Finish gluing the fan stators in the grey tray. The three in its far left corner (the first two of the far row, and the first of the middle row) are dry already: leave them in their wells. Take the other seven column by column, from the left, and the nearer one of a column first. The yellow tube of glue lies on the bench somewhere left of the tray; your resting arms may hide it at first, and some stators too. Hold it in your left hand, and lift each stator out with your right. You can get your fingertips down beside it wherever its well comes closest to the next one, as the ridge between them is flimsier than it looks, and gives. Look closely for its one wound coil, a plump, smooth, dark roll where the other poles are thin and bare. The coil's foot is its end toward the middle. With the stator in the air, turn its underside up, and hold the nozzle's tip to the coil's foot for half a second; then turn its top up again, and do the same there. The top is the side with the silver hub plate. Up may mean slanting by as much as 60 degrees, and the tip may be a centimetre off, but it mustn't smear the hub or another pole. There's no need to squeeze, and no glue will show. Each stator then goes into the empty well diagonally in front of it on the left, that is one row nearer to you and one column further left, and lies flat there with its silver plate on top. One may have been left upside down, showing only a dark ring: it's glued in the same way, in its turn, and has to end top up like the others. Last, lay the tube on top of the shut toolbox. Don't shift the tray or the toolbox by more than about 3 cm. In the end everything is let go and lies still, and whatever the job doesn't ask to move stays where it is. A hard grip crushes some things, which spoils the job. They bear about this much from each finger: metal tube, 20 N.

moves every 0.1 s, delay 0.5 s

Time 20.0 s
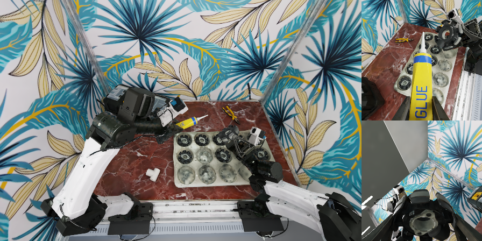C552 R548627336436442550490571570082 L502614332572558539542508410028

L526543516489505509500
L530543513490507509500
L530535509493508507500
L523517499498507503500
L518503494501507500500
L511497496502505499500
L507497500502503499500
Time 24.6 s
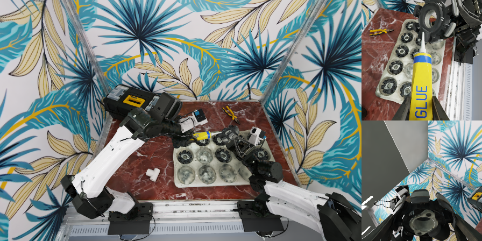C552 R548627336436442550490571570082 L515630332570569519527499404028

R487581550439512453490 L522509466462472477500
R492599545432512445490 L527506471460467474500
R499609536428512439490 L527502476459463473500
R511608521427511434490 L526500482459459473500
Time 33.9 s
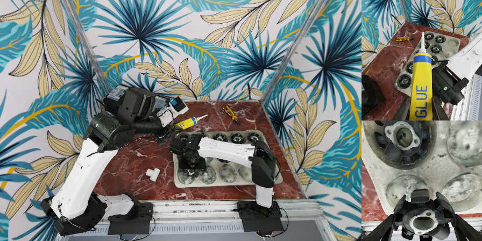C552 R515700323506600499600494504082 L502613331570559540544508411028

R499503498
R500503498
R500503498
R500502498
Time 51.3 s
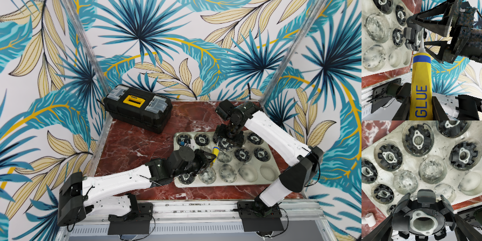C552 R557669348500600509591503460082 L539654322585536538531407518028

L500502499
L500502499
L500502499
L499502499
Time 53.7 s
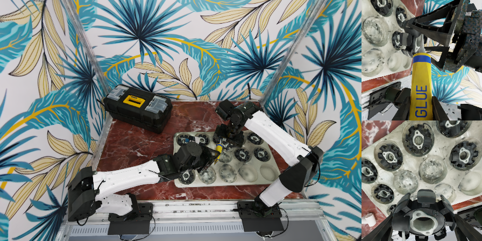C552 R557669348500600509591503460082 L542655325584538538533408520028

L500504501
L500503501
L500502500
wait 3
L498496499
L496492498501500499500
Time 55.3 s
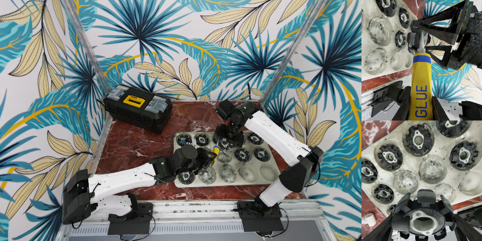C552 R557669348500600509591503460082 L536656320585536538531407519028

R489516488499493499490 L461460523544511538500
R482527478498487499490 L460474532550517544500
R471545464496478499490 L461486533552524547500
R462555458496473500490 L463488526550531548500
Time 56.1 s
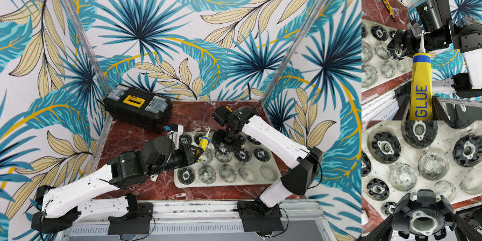C552 R553676340502600505595499470082 L517627320579542546558425469028

R485538500500494502490 L482492494526532525500
R490528504501497502490 L489498490517525518500
R491516504 L495502486509517511500
R494510503 L497501486505512506500
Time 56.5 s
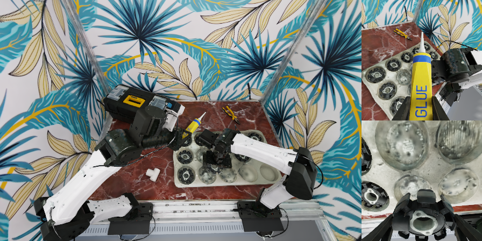C552 R543694324503600500600497499082 L506617332571552548566475429028

R497508501 L498499488502507503500
R499508500498498498490 L498497490501505501500
R500508499498498498490 L498497491500504501500
R500508499498498498490 L498496492500503500500
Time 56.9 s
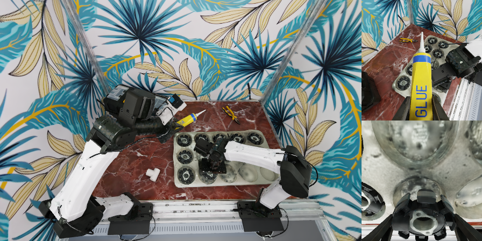C552 R540703324500600501600500503082 L502614334571556543549504413028

R500506499 L498496493
R500503499 L499499496
L499500497
hold
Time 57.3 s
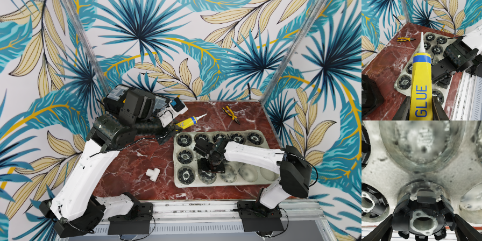C552 R539703325499600502600501503082 L502615333571557541545507411028

hold
hold
L499498500
L499498500
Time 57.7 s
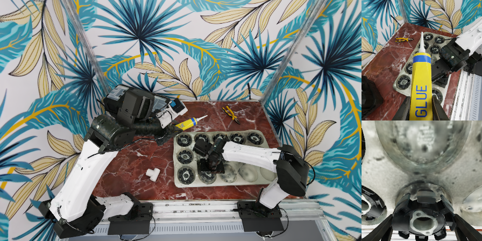C552 R539704325500600500600500504082 L501614331572558539544507410028

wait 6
R500504500
R499509500
R499518500
R498525501
R497523502
R495518504
R493508505502500503490
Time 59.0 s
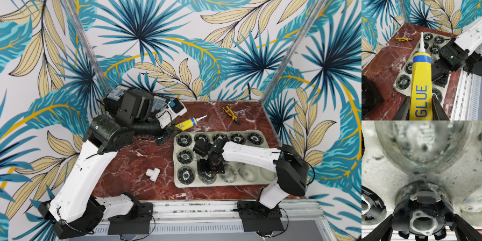C552 R539705324501600500600499505082 L501614331572557539544507410028

R495503504
R496502504501500501514
R497502503501500501510
R498502503501500501509
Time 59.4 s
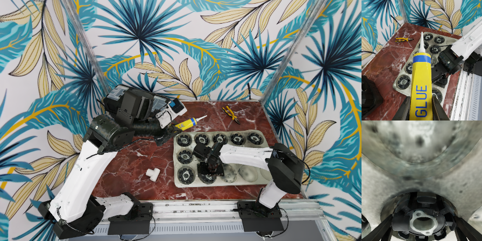C552 R540713323503600499600497505082 L501614331572557539544507410028

R498501502
R499491502
R500481501
R501463501
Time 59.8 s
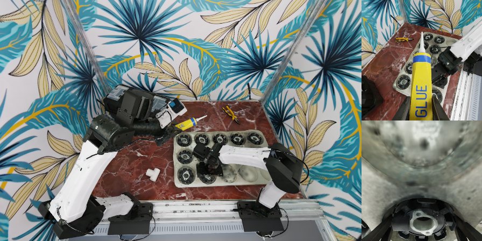C552 R540714324501600499600499505091 L501614331572557539544507410028

R500446502
R508451514
R518465524
R535484545498500497500
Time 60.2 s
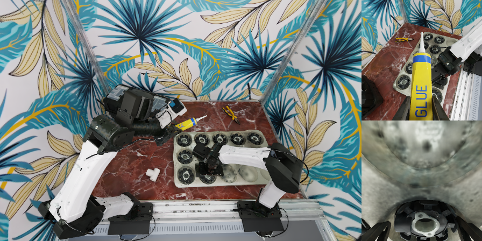C552 R539713324501600499600499505091 L501614331572557539544507410028

R544492563498500496500
R545495578498498498500
R544497583499495498500
R543498581499493499500
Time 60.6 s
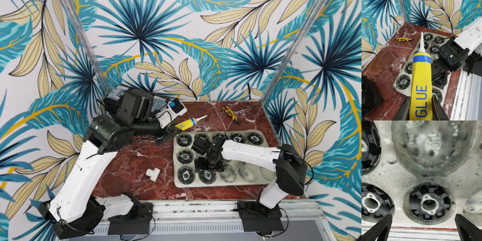C552 R537701327498600502600502505091 L501614331572557539544507410028

R541498578499492499500
R533505560498492499500
R525512543498493499500
R513518519497494499500
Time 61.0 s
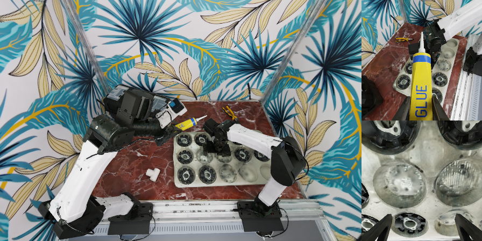C552 R552699353501600500600499498091 L501614331572557539544507410028

R505520508498495500500
R501513504499497500500
R501508504
R502505502
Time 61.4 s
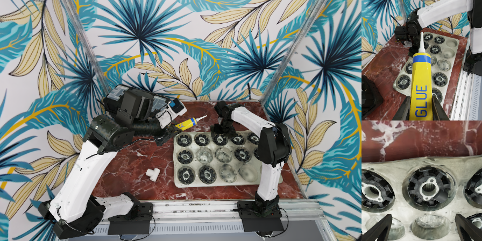C552 R563701376501600501600499499091 L501614331572557539544507410028

R502504501
R502503500
R502503500
R502503500
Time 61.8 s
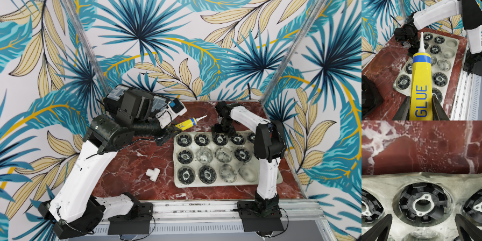C552 R565706379502600499600499504091 L501614331572557539544507410028

R501502500
hold
hold
hold
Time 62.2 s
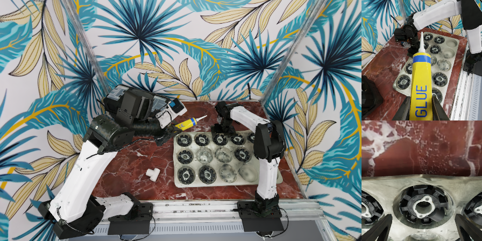C552 R564707380501600499600499505091 L501614331572557539544507410028

hold
R501506500
R501513500
R501519500
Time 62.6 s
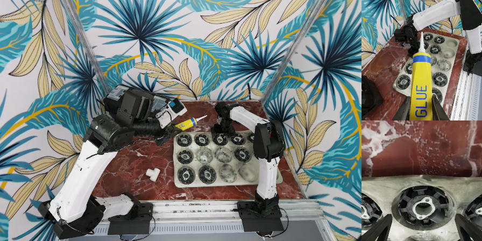C552 R564707380502600499600498505091 L501614331572557539544507410028

R501522500
R500515502
R499508503
R499502504
R499500502
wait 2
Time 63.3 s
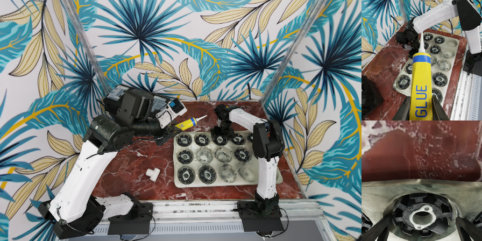C552 R565713379502600498600498505091 L501614331572557539544507410028

hold
hold
hold
R500499500501500500475
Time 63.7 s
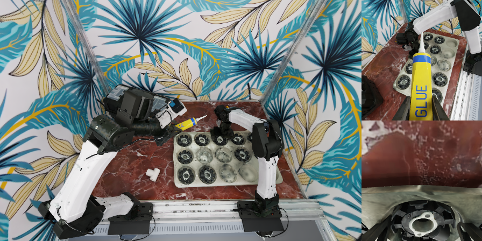C552 R565714380502600499600498505091 L501614331572557539544507410028

R500500500501500500475
R500486500500500500485
R500473500500500500485
R499448501502500501485
R497425503504501502490
R490424506515504508490
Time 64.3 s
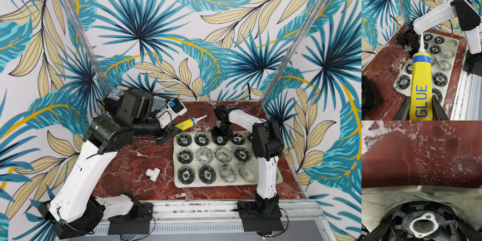C552 R565714379501600499600499505082 L501614331572557539544507410028

R483430505525508513490
R473435502536512524490
R460437507546515533490
R451428511553515544490
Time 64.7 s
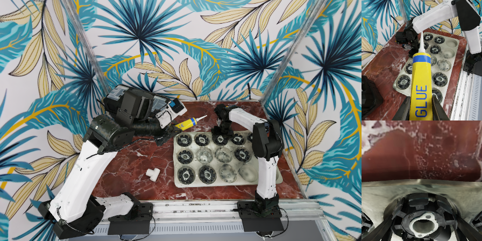C552 R565708380502600497600498505082 L501614331572557539544507410028

R447412517558514551490
R449394512560510559490
R453380504560506563490
R461369485558500567490 L502503501
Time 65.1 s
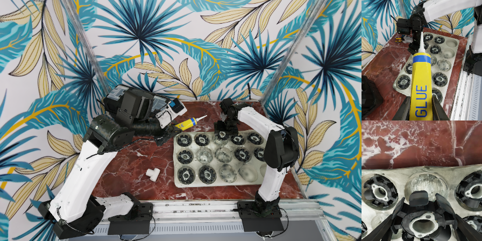C552 R563694377492598517600508499082 L501614331572557539544507410028

R468360469558495570490 L503505502499501501500
R481355445558488573490 L508514507497502503500
R492351425560483576490 L512524511494503505500
R504358412557479572490 L517533515493504506500
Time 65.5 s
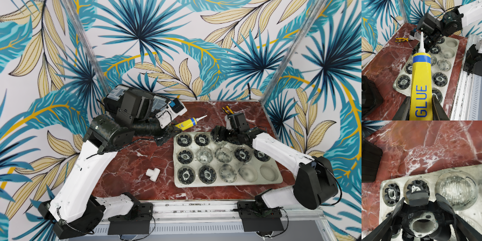C552 R552681370459568561586551500082 L501614331572557539544507410028

R514364401556476569490 L519539517492505507500
R519380409550479559490 L519537512492505507500
R521394419544482549490 L519532508493506506500
R521410435536486538490 L518522497496508504500
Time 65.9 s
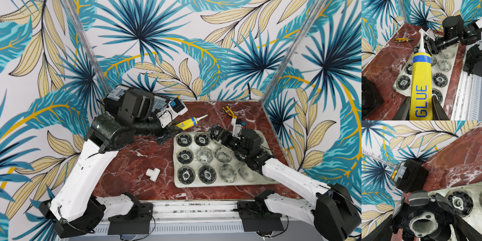C552 R545663362437519576554581524082 L503615333572558538543506410028

R519426453528491528490 L518515487497510502500
R516440469521495520490 L515510483498509501500
R512455477516497514490 L512508485498508501500
R510465481512497511490 L507508491498505502500
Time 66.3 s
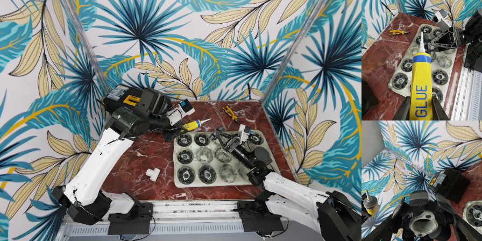C552 R544646347430473566515585551082 L508626339568566531541501409028

R508469483511497510490 L504508493498503502500
R507473485510498508490 L503508494498503502500
R505479489508499506490 L502508494498502502500
R504485494505500504490 L502508495498502502500
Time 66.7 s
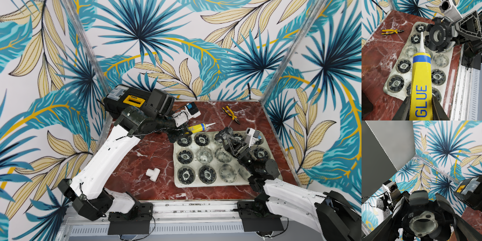C552 R546635340433453557499578563082 L512627337570567526535501406028

R503490498503500502490 L502508495498502502500
R501494500 L502507496498502502500
R500498502 L501506497
R500501502 L500505498
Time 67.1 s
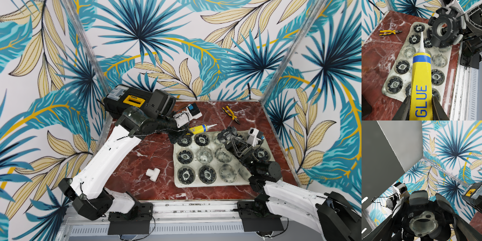C552 R548630336435445552492573568082 L513628336570567525533500406028

R500503503 L499504498
R499503502 L499503498
R499503502 L499501498
R499503502
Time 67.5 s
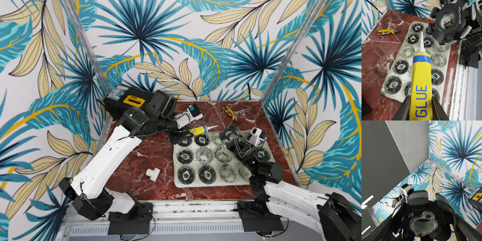C552 R549626335436441549490570571082 L513629335570567524532500405028

R499503502
R499502502
R499501501
hold
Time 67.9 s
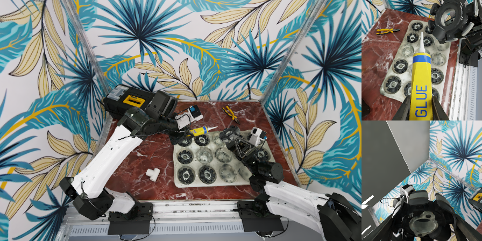C552 R549626335436441549490570571082 L513629335570568523531500405028

hold
hold
hold
hold
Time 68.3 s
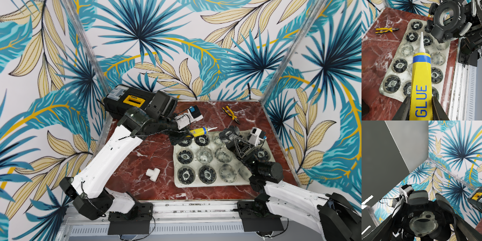C552 R548627335436442550490571570082 L513630335569568522531499405028

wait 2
L503500496500502500500
L507501492500503500500
L510501489500505500500
L510502489500505500500
L506502494
L503502498
L501502501
